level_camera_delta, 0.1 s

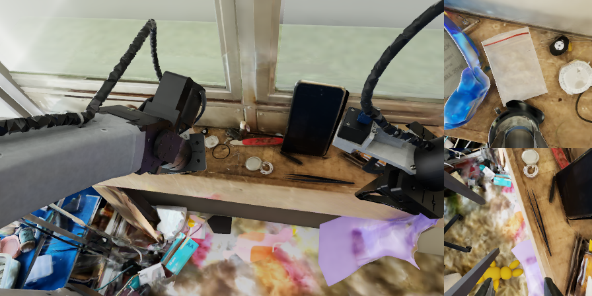R 174 401 161, -42 89 18, 44 2 90, 43. L -119 508 267, -2 93 37, 100 1 4, 24. Camera 536, -8 87 49, 100 9 0

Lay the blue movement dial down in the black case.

R500500500500500500501 L500500500500500500497
